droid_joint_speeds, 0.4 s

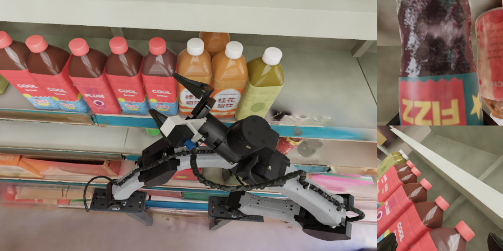R joints 69 48 72 -7 9 -52, 122 14 873, 48 82 30, 45 -53 72, 91. L joints -76 128 109 -57 -58 107, 250 -195 476, 86 8 -51, -9 100 1, 62. Camera -146 -45 1236, 49 2 -87, 6 -100 1

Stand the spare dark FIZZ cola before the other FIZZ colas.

[0.00, 0.00, 0.00, 0.00, 0.00, 0.00, 0.03, 0.00, 0.02, -0.10, 0.11, 0.00, -0.01, 0.77]
